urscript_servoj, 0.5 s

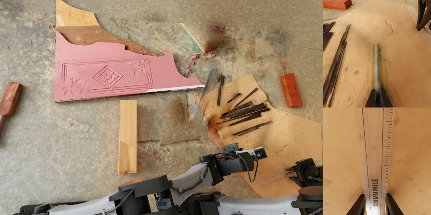R joints -79 127 95 -58 1 -2, 80 -640 16, 0 1 -100, -98 -21 0, 31. L joints -77 155 118 7 -2 -1, 166 -452 15, 22 -84 -50, -97 -25 -1, 8. Camera 152 -24 712, 28 -14 -95, -4 -99 14
servoj([-1.3839, 2.2094, 1.6570, -1.0087, 0.0154, -0.0267]) # right
rq_move(170) # right
servoj([-1.3359, 2.7074, 2.0659, 0.1272, -0.0290, -0.0128]) # left
rq_move(234) # left

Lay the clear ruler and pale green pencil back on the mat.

servoj([-1.3837, 2.2267, 1.6437, -0.9858, 0.0192, -0.0247]) # right
rq_move(103) # right
servoj([-1.3364, 2.7296, 2.0679, 0.1341, -0.0111, -0.0087]) # left
rq_move(144) # left
